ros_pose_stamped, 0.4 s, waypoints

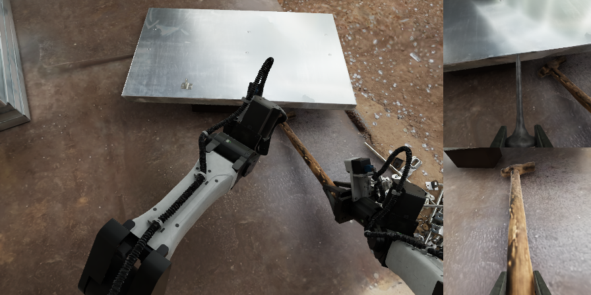R 329 -249 65, 74 37 -57, 29 -93 -22, 26. L 455 -47 148, 68 -15 -72, -23 -97 -1, 27. Camera 76 31 813, 44 -2 -90, -3 -100 0
right_pose: {position: {x: 0.3295, y: -0.2486, z: 0.0648}, orientation: {x: -0.882, y: -0.086, z: -0.434, w: 0.166}}
right_gripper: {position: 0.0264}
left_pose: {position: {x: 0.4549, y: -0.0467, z: 0.1482}, orientation: {x: 0.920, y: -0.107, z: 0.374, w: 0.040}}
left_gripper: {position: 0.0267}

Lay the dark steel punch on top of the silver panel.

right_pose: {position: {x: 0.3296, y: -0.2465, z: 0.0659}, orientation: {x: -0.879, y: -0.090, z: -0.436, w: 0.170}}
right_gripper: {position: 0.0000}
left_pose: {position: {x: 0.5809, y: 0.0151, z: 0.1576}, orientation: {x: 0.914, y: -0.120, z: 0.385, w: 0.050}}
left_gripper: {position: 0.0225}
